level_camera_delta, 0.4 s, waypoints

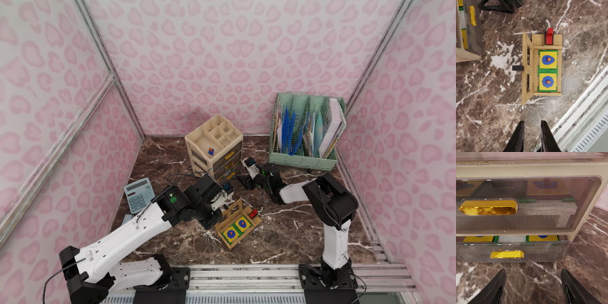R 64 809 538, -67 39 63, 69 2 72, 65. L -52 675 282, 32 91 26, 64 -1 -77, 20. Camera 887, -1 77 64, 100 1 0

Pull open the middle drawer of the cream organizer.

R476445485503496500501 L500500500500500500501
